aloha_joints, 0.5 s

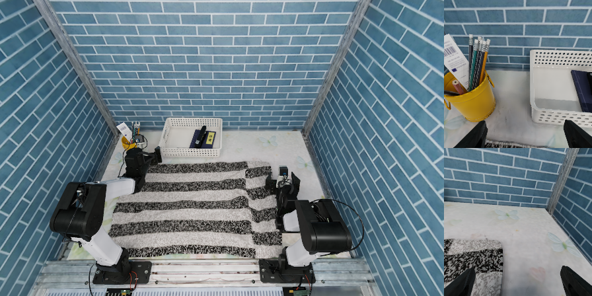R joints -1 88 11 69 8 -7, 363 -331 108, 97 -15 -17, -13 -98 14, 92. L joints -6 99 46 35 -9 -4, 483 283 146, 95 6 -29, 7 -100 2, 83. Camera -125 -60 871, 65 0 -76, 0 -100 0
[-0.103, 1.719, 0.797, 0.614, -0.156, -0.072, 0.90, -0.011, 1.544, 0.183, 1.197, 0.147, -0.120, 1.00]

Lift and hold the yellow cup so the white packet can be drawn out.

[0.077, 1.830, 0.648, 1.019, -0.050, -0.015, 0.91, -0.011, 1.544, 0.183, 1.197, 0.147, -0.120, 1.00]
